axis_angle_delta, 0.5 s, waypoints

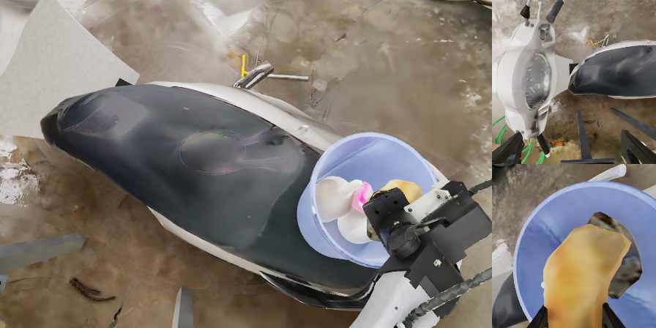R 441 -396 1133, 41 -1 -91, -47 -86 -20, 48. L 275 271 1321, 48 -1 -87, -3 -100 -1, 93. Camera 280 -104 1853, 16 -6 -99, 44 -89 13

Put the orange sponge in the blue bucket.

right position: 0.5 -3.3 -3.1; rotation: -0.77 0.47 0.44 6.9; gripper: 4.5
left position: 0.0 0.0 0.0
